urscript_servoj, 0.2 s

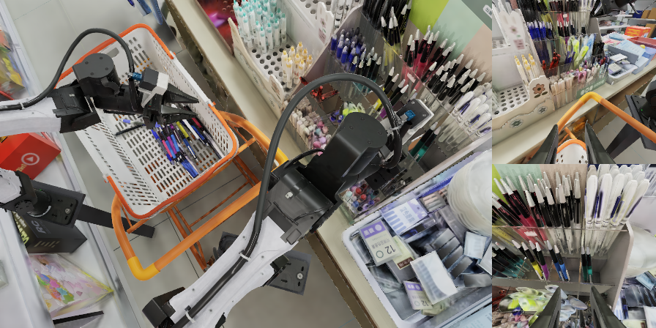R joints -31 56 65 -39 9 6, 255 -494 321, 66 -58 -48, -66 -75 -1, 29. L joints -45 95 58 21 35 8, 271 -99 230, 16 -96 -22, -99 -16 2, 27. Camera 1 -371 900, 25 18 -95, 26 -96 -11
servoj([-0.5454, 0.9757, 1.1327, -0.6726, 0.1656, 0.0962]) # right
rq_move(174) # right
servoj([-0.7880, 1.6609, 1.0128, 0.3738, 0.6125, 0.1363]) # left
rq_move(179) # left

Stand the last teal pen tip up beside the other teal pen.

halt
